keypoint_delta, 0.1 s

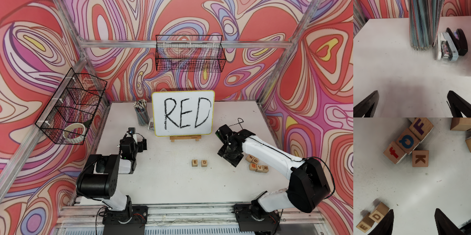R 264 785 368, 9 99 14, 73 3 -68, 57. L -243 819 509, -8 46 88, 100 5 7, 94. Camera 882, 0 77 64, 100 0 0

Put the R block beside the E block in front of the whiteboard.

R533492497498499503488502482 L500500500
